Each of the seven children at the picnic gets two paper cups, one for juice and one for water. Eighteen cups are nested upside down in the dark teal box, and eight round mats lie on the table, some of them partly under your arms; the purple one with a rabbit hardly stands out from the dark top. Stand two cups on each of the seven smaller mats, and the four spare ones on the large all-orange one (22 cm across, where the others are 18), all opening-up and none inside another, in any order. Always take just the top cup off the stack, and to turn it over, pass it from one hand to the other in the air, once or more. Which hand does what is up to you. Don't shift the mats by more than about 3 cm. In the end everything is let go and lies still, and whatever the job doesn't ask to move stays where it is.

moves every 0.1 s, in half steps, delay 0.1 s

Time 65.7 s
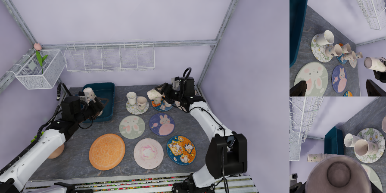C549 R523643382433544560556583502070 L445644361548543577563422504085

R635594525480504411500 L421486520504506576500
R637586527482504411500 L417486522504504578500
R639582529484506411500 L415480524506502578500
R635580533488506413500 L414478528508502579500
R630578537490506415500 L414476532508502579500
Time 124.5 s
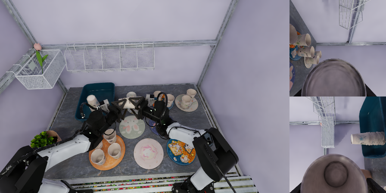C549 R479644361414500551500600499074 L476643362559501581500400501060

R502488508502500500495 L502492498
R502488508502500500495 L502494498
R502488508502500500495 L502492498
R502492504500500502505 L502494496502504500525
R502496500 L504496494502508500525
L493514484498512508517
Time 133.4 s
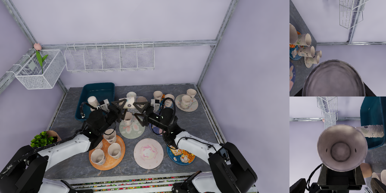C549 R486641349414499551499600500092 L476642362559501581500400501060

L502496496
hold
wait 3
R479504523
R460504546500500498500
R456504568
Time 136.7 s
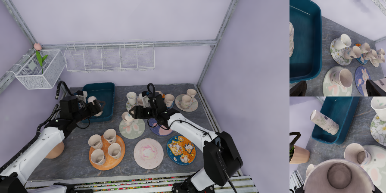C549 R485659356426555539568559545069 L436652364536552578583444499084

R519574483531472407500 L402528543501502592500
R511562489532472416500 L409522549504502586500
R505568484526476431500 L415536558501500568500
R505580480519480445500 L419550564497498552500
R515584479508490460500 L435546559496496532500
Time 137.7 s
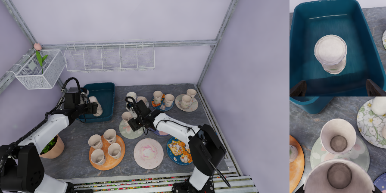C549 R485678353458581541573503569069 L416667376504568573600498497084

R507518488498500494500 L487486521506496504500
R507518486496500494500 L487486521506496504500
R505516486496500494500 L487490517506496504500
R503512490 L490498509
R504510492 L494502504
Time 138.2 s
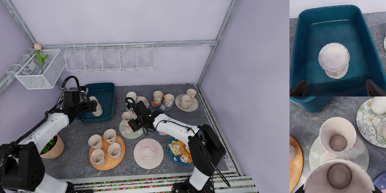C549 R485679353459581542572501569069 L414665378502565576600500498084

R506508494
R504508494
R502504496
hold
hold
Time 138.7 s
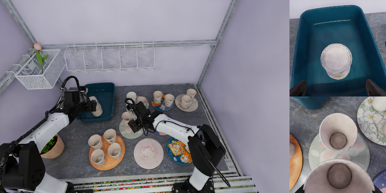C549 R486680352460582541573501569069 L414665378501565576600501499084

hold
hold
R494506504502500502500 L503510524502500500500
R490514507504500504500 L504520548504500498500
R490524509 L505538562
R490528509504500504500 L505546562500500500500
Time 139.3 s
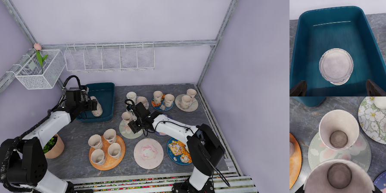C549 R486683351461583540572501569069 L414669384501565576600501499084

R489524511504500504500 L506534546
R489520511504500506500 L504518536
R490516509506500506500 L505502518504500498466
R492512508504500504500 L505496510504502498466
R492506508504500504500 L506494500502502498482
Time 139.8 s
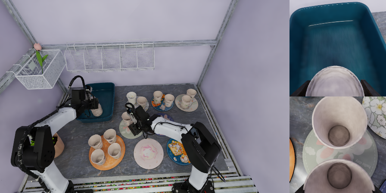C549 R486690351462584539572501569069 L414675390500566575600501499059

R492500510504500504500 L506496494500502498493
R496504504502500502519 L505494490498500500493
R502508498498500500519 L505494488496500500493
R507498490494500498512 L505482486494502500490
R509482486492500496500 L505470484492502500490
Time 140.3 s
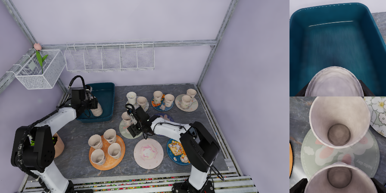C549 R486691351462584539572501569087 L414675390500566575600501499059

R490430493493502512500 L505450484492502500490
R466372506498504530500 L505440480492500500490
R459350514495512552500 L505422478492500498490
R469352512491518566500 L505406474492498496490
R486382503480520571500 L523372483503498484490
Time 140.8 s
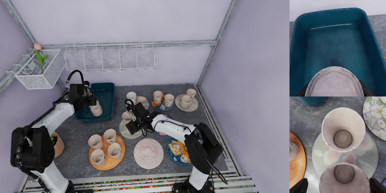C549 R483678350453581536574513566087 L414664391500568573600501499059

R494404506476522573500 L541350488510496470490
R492416502474522575505 L574374472513498449490
R488412501474520577505 L602404455510500428490
R486400503478520579500 L621448438504502414490
R488390507480520581500 L623470438501504404490
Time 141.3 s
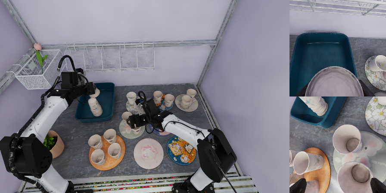C549 R484670351432565533572552546092 L424641390515558580597475501059

R492388506482520583500 L617478442503502400490
R494386508484520583500 L613468448507502396490
R498386506484520581500 L613452448511502394490
R498382508486520581500 L611438448515502393490
R502380506486522581500 L607432447517500393490
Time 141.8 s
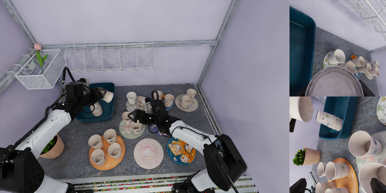C549 R484663351418543537553581525092 L442643380540544580572430503059

R506380506486522581500 L603430445519500393490
R510388505486522577500 L599444445515500397490
R512396503486522575500 L593458443513500403490
R512406499489518564500 L593474441506500420490
R510412495491516554500 L595488441501502436490
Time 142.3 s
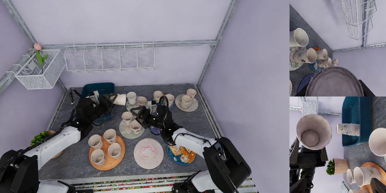C549 R485655350413516546518598500092 L465643368557511581519402500059

R508406494500510542500 L578488454500504456490
R508402494508506532500 L556496465499502472490
R508416496513504523500 L525496481499498484490
R508434498513504517500 L505498488501498490490
R506446498511502513500 L498506492498498494490
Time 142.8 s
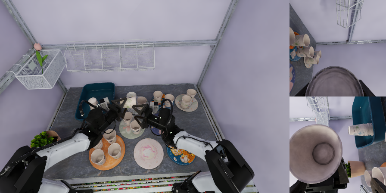C549 R485648350414506550504600495092 L477640363560500580502400498059

R504450498511502511500 L500510492
R504450498513502511500 L502514492
R504452498513502511500 L503516490
R504456498512500509500 L505514490
R502468498510500507500 L504508494
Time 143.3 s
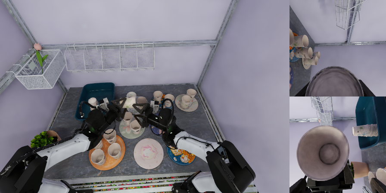C549 R486644350414501551500600498092 L476641362559500581501400499059

R500482500506500502500 L502500496
R500490502
R500496502
R500496502
hold
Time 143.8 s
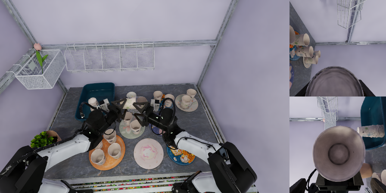C549 R486642349414499551499600500092 L477641362559500580500400500059

hold
hold
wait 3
R489502519
R478502539
R475506555
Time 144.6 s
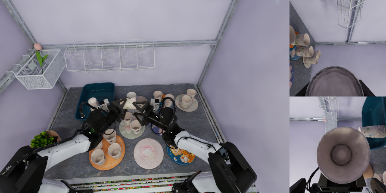C549 R485639351414497551497600502092 L477641362559500580500400500059

R479522561
R489526550
R498518538
R497516520498500498472
R495516510498498498472
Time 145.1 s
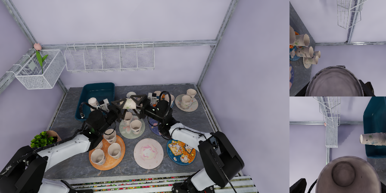C549 R482640360415499552499600501080 L476640362559498581499400498059

R498512506498498500485 L500506500
R498508506500498500495 L502510500
R498508506500498500495 L502510500
R498508506500498500495 L502510500
R498510502500500500505 L502510498496504504527
R500510496 L506510494496506502527
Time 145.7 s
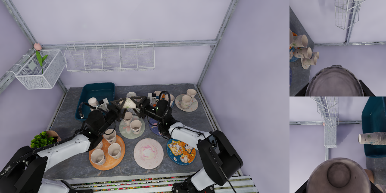C549 R482641360414499551499600500070 L476640362558499581500400499062

R500508496 L493520484496512508518
R500510494 L479524475497514514500
R514552493497494480500 L431540474496510532500
R529594489496490462500 L391558480493504550500
R556604499501488440500 L376558496497500568500
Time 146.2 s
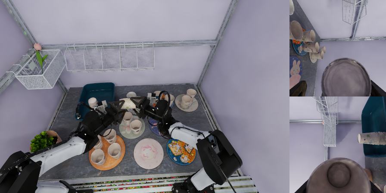C549 R483643361413502550504600502070 L468647358562511578512401504084

R576604502504488424500 L390544502502504578500
R584586500508486412500 L409534509504510584500
R584560496515484409500 L415522518506512588500
R581552492515482405500 L413516524507510590500
R585564492513482403500 L409518523507510592500
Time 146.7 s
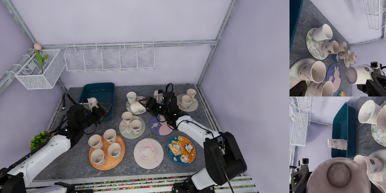C549 R497654367420534549544589511070 L449653360552536577552415505084

R590574497511486398500 L402522527505506594500
R596578501509488396500 L396528533503504596500
R596586507507490394500 L394530539503502598500
R596588511507492394500 L394526543505500600500
R583582514511492402500 L401520549507502592500
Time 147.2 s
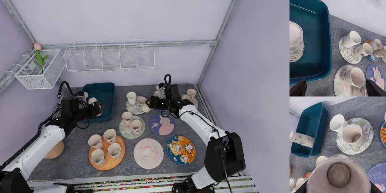C549 R511658372444564553583549527070 L432657365530558576589454500084

R569572516513492411500 L409514555510502585500
R566584511506494430500 L413526564507500566500
R562598503499496446500 L414540570503496550500
R552598493494500464500 L433534567504494532500
R539596482489502475500 L453520560507494520500
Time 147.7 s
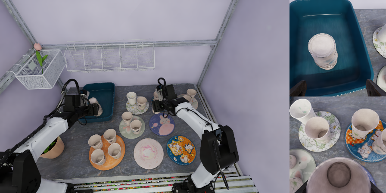C549 R523672376474578557594506534070 L417670373506569572600495497084

R527566485491502486500 L474490547513496513500
R519538489494502492500 L480472541516496509500
R512526491494504494500 L482468535516496507500
R513526487494504494500 L482470531514496505500
R513528485492504494500 L482474529514496505500
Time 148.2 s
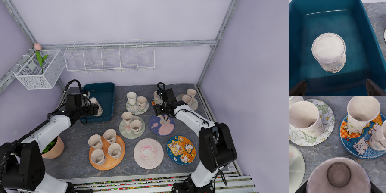C549 R525677376477580556594503535070 L416671375504569572600498496084

R511528485492504496500 L482476529512494505500
R509524484492502496500 L485480525510496505500
R507516488494502498500 L489488515508496502500
R504510492 L494496506
R502508494
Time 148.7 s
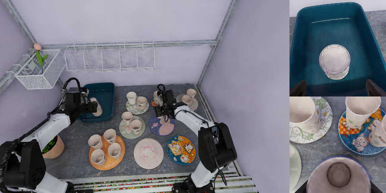C549 R527679375479581555594501534070 L414668379501565576600500498084

R502506494 L500506498
R502504496 L502508496
R500504498 L502508494
R500502498 L502508494
L502508496
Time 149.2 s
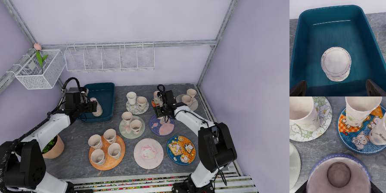C549 R527680374480582554594501534070 L414667379501564577600501498084

L502508494
L502508496
L502506496
hold
hold
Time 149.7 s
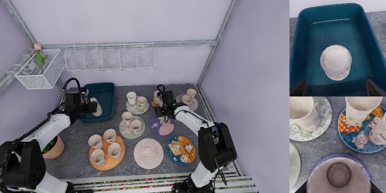C549 R527680374480582554594501534070 L414668379501565576600501498084

hold
R496506506 L503510522
R493516512504500502500 L504520546504500500500
R493526512 L503534562502500500500
R493530512504500500500 L502530570
R493524512 L501510560508500500500
R493518512 L499494550510500501500
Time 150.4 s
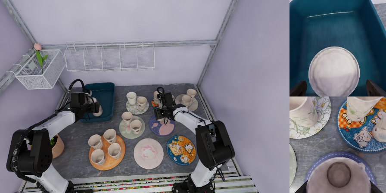C549 R527687374480583552594502533070 L414680386501568573600501498084

R493510510506500500500 L500482534510500501466
R495504510 L501476526510500501466
R498502506502500500519 L501474516508500500482
R500504500498500500519 L499476510506500500491
R500496492494500498511 L500474508504500500491
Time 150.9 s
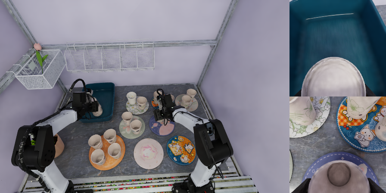C549 R527689374480583552594501533082 L414680388501567574600501499060

R501488482490500497500 L500474504502500500491
R491444490494500506500 L500462502500500500490
R478396503501502514500 L502450500
R458364508506502532500 L502432500498500500490
R444354497508504548500 L502418496
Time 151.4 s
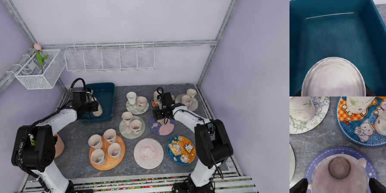C549 R526682374480585549595505531088 L414679388501570572600501499060

R441376481503504560500 L500392496500500498490
R439398475497504566500 L500378492500498496490
R437416473492504570500 L518352499509496484490
R439422473492504572500 L538334500515496473490
R439422473494506574506 L569356485517496451490
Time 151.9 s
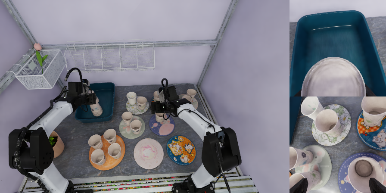C549 R518668370457576548590535525088 L414661390501568573600498500060

R439418473496504574506 L600380469516500431490
R439410477500504576500 L613418452510502414490
R439404479502506576500 L615440450509502406490
R441400479502506576500 L609450451509500400490
R441396479504504576500 L610442458513500399490
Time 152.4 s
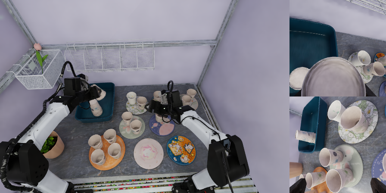C549 R509662364433558547570570513092 L430647385524557578591459502060

R441392477506504576500 L608426459517500397490
R439392473506502578500 L606412459521500395490
R441390471506502578500 L602406459523498395490
R445386471508504579500 L598404457525498393490
R448398467506504572500 L594418455523498399490
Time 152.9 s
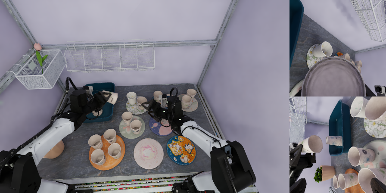C549 R499655359419528551533594501092 L452646374550531581548412504060

R450408465505506568500 L588430454519496403490
R448416461505504556500 L591446453514498421490
R448422461506502546500 L595456453509500436490
R458424468510500533500 L576460464508502456490
R469430476513500523500 L553466477507500472490
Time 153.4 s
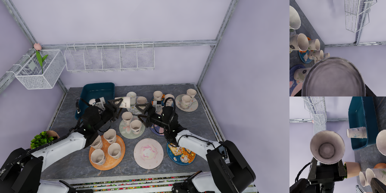C549 R488649350413507549505600495092 L474645362561507579508400503060

R485442489513502515500 L522470491507496482490
R494450494513504511500 L504474500507496488490
R498452496513502511500 L498482504504496494490
R498454496514502509500 L500488502
R496454494514500509500 L500492502
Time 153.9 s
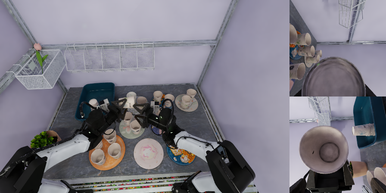C549 R486647350414505550502600494092 L476642362560502580501400501060

R496456494514500507500 L502490500
R498458494514500507500 L502492500
R498466496512500505500 L502492500
R500480500508500502500 L502494500
R498490502 L502496500
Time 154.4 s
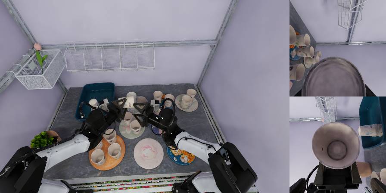C549 R486642349414499551499600499092 L476641362559500581501400500060

R498496502 L502496500
hold
hold
hold
hold
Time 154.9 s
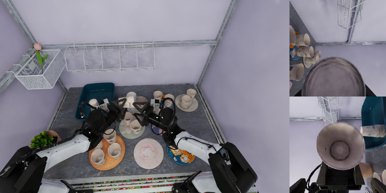C549 R486641349414498551498600500092 L476641362559500581501400500060

R479500525
R460498548
R458504570
R470518577
R489522562
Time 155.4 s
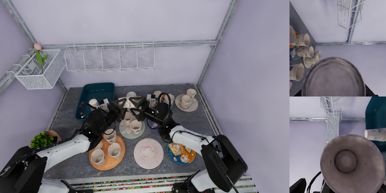C549 R480638356413497550498600502092 L476641362559500581501400500060

R498518546496502500500
R505516526496500500472
R503516514496500500471
R504512508496498500485 L500506500
R502508506496498500495 L500512498
